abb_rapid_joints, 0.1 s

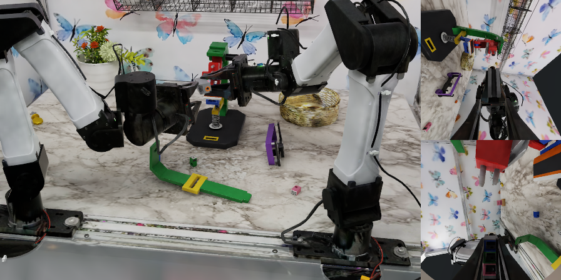R joints 25 90 43 30 -53 79, 294 -6 200, 16 97 -17, -8 -16 -98, 22. L joints -73 85 22 63 -49 -99, 227 14 196, 91 -41 0, 6 15 99, 35. Camera -722 -154 617, 87 12 -48, 14 -99 0
T_ROB_R: MoveAbsJ [25.3,90.4,43.2,29.7,-53.0,79.5], vmax, fine, tool0;
T_ROB_R: g_MoveTo 21.5;
T_ROB_L: MoveAbsJ [-73.1,84.8,21.9,63.0,-48.8,-99.3], vmax, fine, tool0;
T_ROB_L: g_MoveTo 35.3;

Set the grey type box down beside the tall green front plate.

T_ROB_R: g_MoveTo 11.1;
T_ROB_L: MoveAbsJ [-73.7,83.7,22.0,62.3,-49.7,-99.4], vmax, fine, tool0;
T_ROB_L: g_MoveTo 35.9;
